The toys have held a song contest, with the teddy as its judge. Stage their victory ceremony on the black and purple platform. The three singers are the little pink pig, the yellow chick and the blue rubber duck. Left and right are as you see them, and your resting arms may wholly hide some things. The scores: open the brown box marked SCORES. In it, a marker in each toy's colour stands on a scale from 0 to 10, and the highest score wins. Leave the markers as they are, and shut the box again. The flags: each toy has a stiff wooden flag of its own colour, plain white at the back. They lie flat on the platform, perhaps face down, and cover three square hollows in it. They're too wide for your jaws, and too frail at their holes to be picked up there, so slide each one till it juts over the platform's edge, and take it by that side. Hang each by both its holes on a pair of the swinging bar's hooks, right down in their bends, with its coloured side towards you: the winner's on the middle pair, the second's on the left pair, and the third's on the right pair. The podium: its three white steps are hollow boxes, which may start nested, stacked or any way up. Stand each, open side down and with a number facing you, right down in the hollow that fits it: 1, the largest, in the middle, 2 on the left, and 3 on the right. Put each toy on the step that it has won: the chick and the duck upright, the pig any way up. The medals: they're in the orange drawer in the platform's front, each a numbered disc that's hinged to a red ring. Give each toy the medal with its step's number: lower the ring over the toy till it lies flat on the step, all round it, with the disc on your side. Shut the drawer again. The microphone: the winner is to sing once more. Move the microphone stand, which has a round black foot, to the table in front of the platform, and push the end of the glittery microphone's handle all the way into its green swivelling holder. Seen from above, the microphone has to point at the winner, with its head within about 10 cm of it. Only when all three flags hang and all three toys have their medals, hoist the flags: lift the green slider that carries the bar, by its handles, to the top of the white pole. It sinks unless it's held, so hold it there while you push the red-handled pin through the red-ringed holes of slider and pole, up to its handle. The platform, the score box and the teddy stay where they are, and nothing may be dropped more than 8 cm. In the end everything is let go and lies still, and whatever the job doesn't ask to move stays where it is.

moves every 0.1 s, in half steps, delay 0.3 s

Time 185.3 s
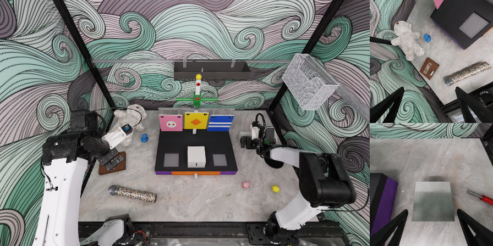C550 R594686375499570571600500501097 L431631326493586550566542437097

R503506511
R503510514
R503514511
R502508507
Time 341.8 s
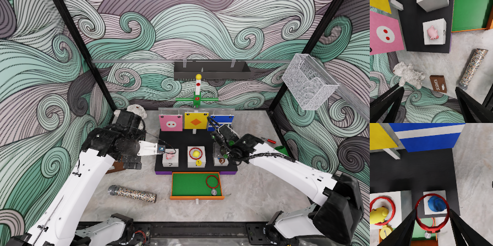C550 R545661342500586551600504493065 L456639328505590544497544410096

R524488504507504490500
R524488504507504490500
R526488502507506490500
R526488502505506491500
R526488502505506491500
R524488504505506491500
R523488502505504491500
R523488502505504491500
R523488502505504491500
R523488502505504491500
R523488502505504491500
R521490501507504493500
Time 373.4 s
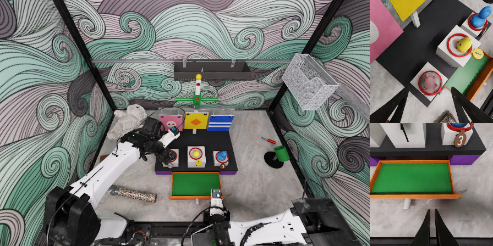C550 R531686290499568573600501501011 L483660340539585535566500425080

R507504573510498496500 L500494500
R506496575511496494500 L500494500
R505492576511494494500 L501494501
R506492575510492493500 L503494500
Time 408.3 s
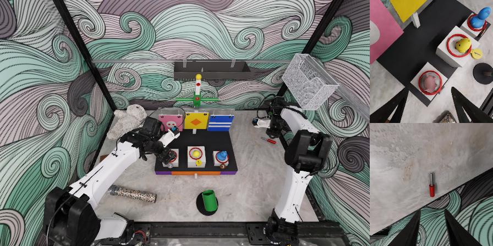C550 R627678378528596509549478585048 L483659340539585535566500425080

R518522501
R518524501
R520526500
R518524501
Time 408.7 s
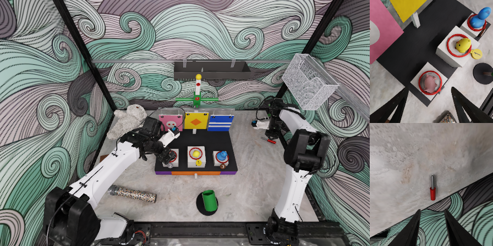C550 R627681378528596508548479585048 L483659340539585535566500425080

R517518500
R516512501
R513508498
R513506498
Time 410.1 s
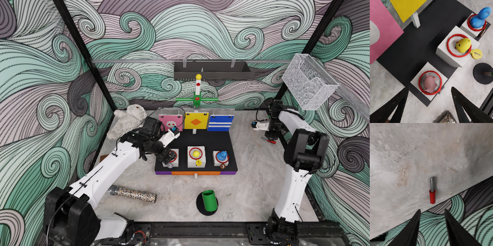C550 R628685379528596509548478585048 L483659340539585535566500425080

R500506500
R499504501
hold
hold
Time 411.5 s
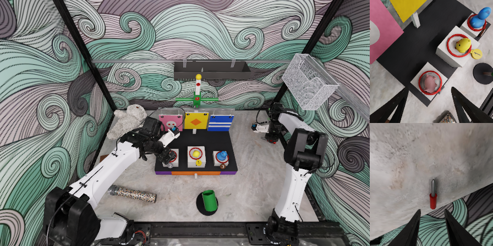C550 R630690379528596508546480587048 L483659340539585535566500425080

R506514503
R504514501
R504518501
R506520500
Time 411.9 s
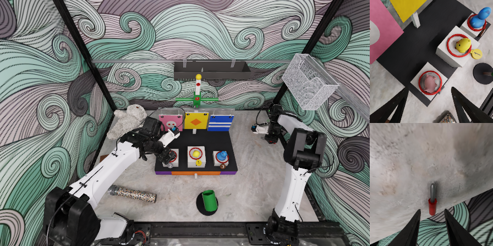C550 R631693379528596508545479587048 L483659340539585535566500425080

R503516500
R501510499
R500504497
hold
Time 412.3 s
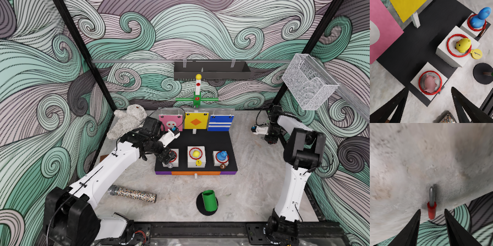C550 R632695380528596509545479587048 L483659340539585535566500425080

hold
hold
hold
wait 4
R501502499499500501460
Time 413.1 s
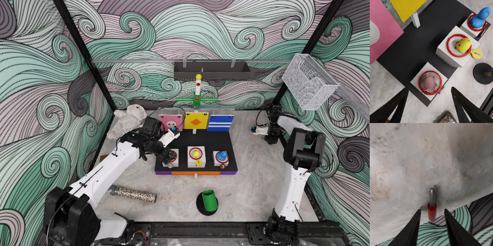C550 R632696380528596509545479587048 L483659340539585535566500425080

R501502499499500501460
R500500500499500501472
R497498503500498500485
R496496504500498500485
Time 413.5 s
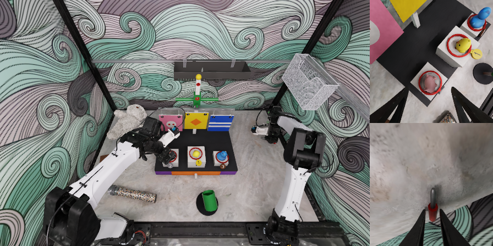C550 R632696379528596508545479587023 L483659340539585535566500425080

R496498504500498500485
R496498504
R496496504
R496498504
R496498504
R496496504
R496498504
R496496504
R496496504
R496496504
R496498504
R496498504
R496496504
R496498504
R494476503
R494454503
R478434474496516504490
R463416449493534510490
R444422419492556514490
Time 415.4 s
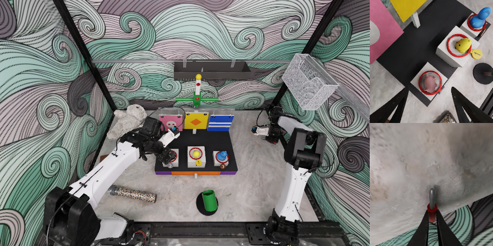C550 R633696379528596508545479587017 L483659340539585535566500425080

R433426403492570514490
R421444392490576516490
R412468383486580517490
R426494404488568516490
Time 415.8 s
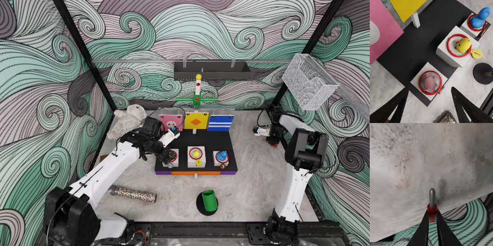C550 R630692371524597497560487579017 L483659340539585535566500425080

R442508428492556512490
R461510466499536507490
R474510492504522504490
R483494512508512500490
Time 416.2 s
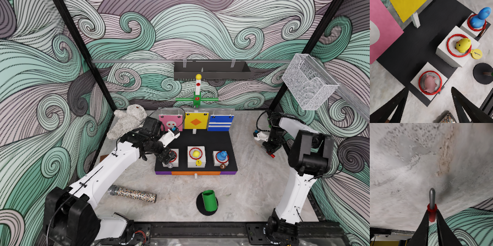C550 R620692353513598482583499555017 L483659340539585535566500425080

R488486513508506500490
R489484512508504500490
R489484512507502501490
R489484512506502500490
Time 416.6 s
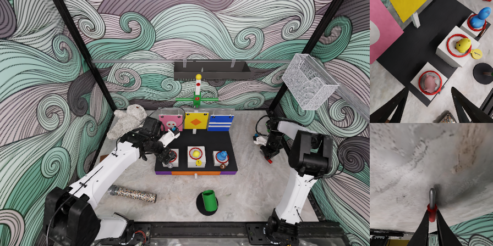C550 R617696349509597478589502545017 L483659340539585535566500425080

R489484512506502500490
R489484512506502500490
R489484512506502500490
R489484512506500500490
R489484512506500500490
R489484512506500500490
R489484512506500500490
R489484512506500500490
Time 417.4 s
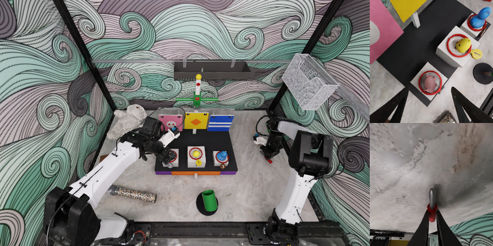C550 R617696349509597479590501544016 L483659340539585535566500425080

R489488512506500500490
R490494510
R493500507
R499504504
R499504504
R497504503
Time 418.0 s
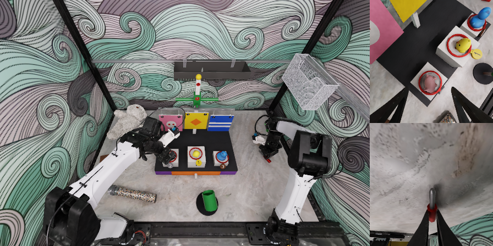C550 R616696350509598480590500545016 L483659340539585535566500425080

R497504503
R499504501
R499504501
R499504501
R499504501
R499504501
R499504501
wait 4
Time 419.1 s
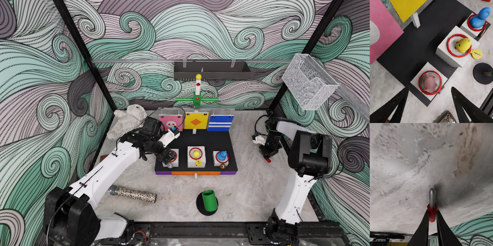C550 R616696350510598481590500544016 L483659340539585535566500425080

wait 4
R497502500501500501529
R497502500501500501529
R499500499500500500524
R500496494
R498496493
R500496492
R500496492
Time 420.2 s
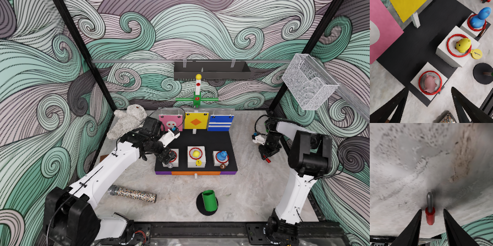C550 R616697352509598483590499544044 L483659340539585535566500425080

R500496492
R500496492
R501496493
R498496493
R500496494
R500496492
R498496493
R500496494
R500496494
R500496494
R501496493
R501496493
R498496493
R500472492
R500448492
R501432490503500503500
R504418493511500505500
R510430484539500517500
R514450474559498528500
R523472467577498538500
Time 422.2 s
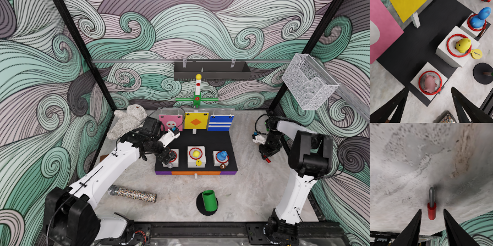C550 R615694351508598483590500544044 L483659340539585535566500425080

R530482492593496539500
R524484512604492538500
R522480524610488538500
R521474531608488534500
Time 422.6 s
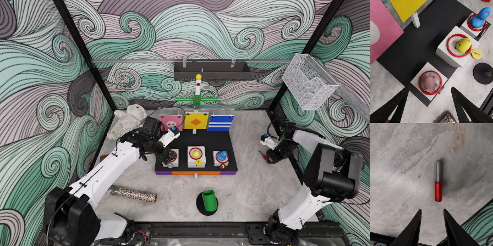C550 R616689341493600506592504540044 L483659340539585535566500425080

R519466535605486529500
R510468548582486515500
R503470558562486504500
R503472552541488498500
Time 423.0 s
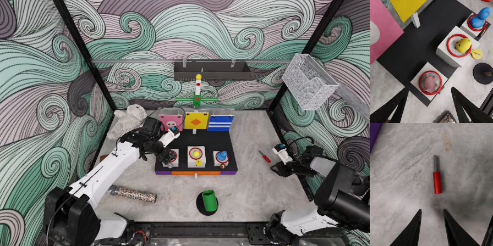C550 R619692335473584547592509538044 L483659340539585535566500425080

R504480537527492498500
R502484521516494498500
R500488514513496498500
R500492511508496500500
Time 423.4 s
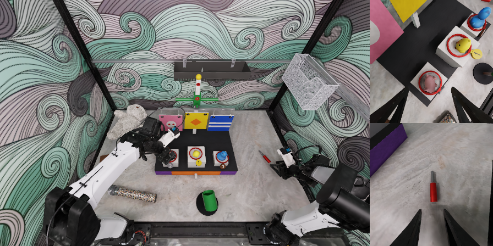C550 R620691340467568566591503542044 L483659340539585535566500425080

R500492508508496500500
R502492510507496498500
R502492510507496498500
R502492510506496500500
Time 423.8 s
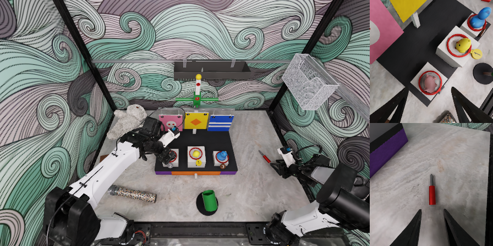C550 R620690341467566568590501543044 L483659340539585535566500425080

R502492510506496500500
R502492510506496500500
R502492510506496500500
R502492510507496498500
R503492508507498498500
R504490510506498497500
R504492507
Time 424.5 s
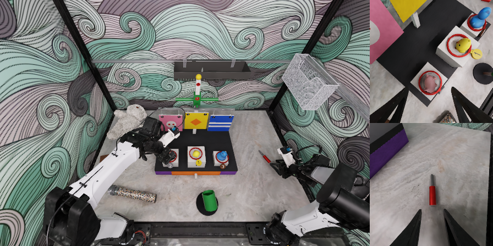C550 R619690341466565568590502543044 L483659340539585535566500425080

R504492507
R504492507
R504492507
R504492507
R504492507
R504492507
R504492507
R504494504
R503496503
hold
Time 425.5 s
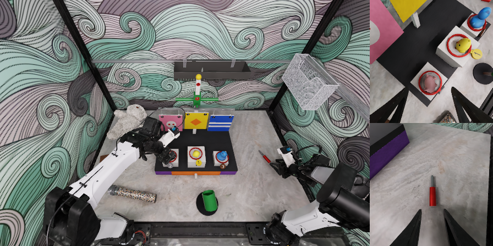C550 R619690342466564568590501544044 L483659340539585535566500425080

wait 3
R496510507
R490520513
R488528519
R486534514
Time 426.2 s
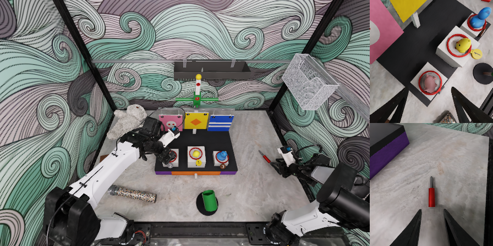C550 R620689342466564569590500544044 L483659340539585535566500425080

R490534510496506504500
R494528503494506503500
R497526500494506503500
R494526500493506502500
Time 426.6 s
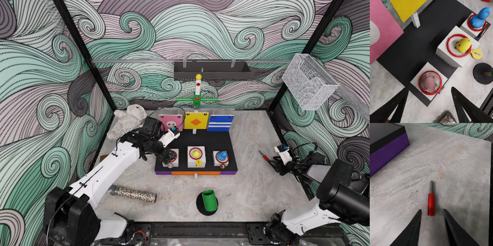C550 R618690346465563570588497547044 L483659340539585535566500425080

R493528502493506502500
R493530502493506502500
R496532499492508500500
R498528493490508502500
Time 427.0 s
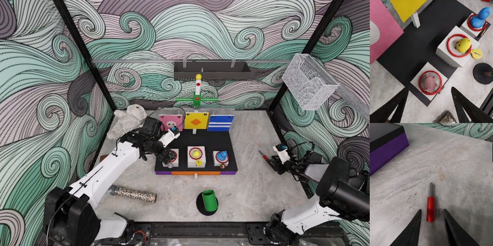C550 R617692349464561570588497547044 L483659340539585535566500425080

R501526490490508502500
R503522489492508500500
R503522489492508500500
R504522487492508500500
